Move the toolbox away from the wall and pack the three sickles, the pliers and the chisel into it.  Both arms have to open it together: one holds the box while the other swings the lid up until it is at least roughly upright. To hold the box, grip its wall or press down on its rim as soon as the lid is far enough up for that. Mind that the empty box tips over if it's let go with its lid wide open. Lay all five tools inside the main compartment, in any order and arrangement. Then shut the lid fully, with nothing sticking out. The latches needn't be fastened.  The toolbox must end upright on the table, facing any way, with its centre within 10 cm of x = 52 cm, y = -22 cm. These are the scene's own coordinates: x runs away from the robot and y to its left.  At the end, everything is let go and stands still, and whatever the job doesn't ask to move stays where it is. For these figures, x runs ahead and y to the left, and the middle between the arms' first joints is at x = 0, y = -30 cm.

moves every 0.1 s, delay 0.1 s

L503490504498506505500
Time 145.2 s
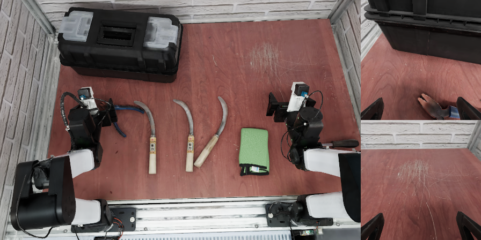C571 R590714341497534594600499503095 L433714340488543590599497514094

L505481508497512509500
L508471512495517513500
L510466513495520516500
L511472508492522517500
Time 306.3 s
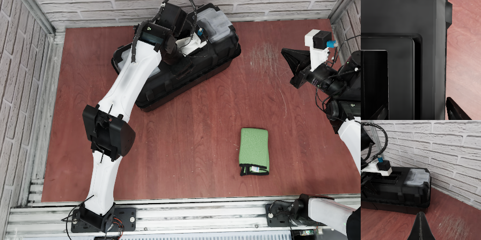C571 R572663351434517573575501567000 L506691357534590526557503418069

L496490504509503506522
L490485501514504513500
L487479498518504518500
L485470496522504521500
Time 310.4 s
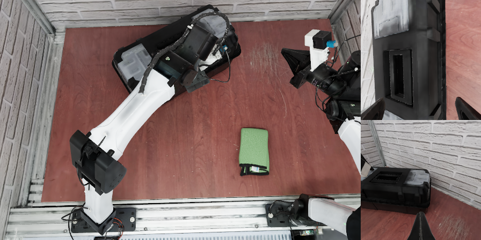C571 R572663351434517573575501567000 L511677348513578561547549427091

hold
hold
hold
hold
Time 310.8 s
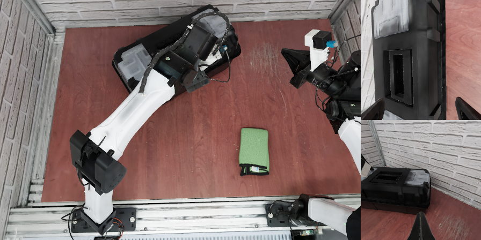C571 R572663351434517573575501567000 L511677348513578561547549427091

done
